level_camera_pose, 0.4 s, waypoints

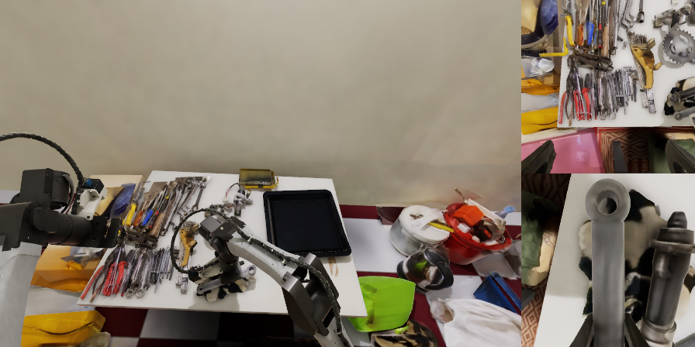R -77 797 317, -9 99 -10, -32 7 94, 24. L -364 546 322, 1 88 47, 100 0 -4, 93. Camera 858, 3 71 70, 100 -4 0
R481699329491599490468507594024 L409637331501588547600500496093

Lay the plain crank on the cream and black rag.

R479704331488599494467501594000
